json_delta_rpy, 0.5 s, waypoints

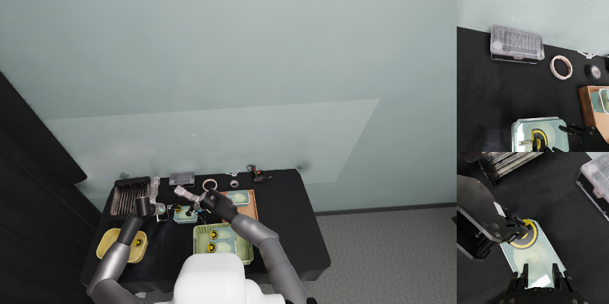R 550 188 102, 31 51 -81, 86 -52 0, 35. L 553 259 122, 50 -33 -80, 0 -93 38, 2. Camera -86 -53 1283, 67 0 -75, -4 -100 -3

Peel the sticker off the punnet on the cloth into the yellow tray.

{"right": {"position": {"x": 0.4, "y": -16.7, "z": 8.0}, "rotation": {"roll": -1.8, "pitch": -1.9, "yaw": 5.5}, "grip": 0.19}, "left": {"position": {"x": -57.1, "y": 66.9, "z": 0.8}, "rotation": {"roll": 0.1, "pitch": 0.0, "yaw": 0.1}, "grip": 0.00}}
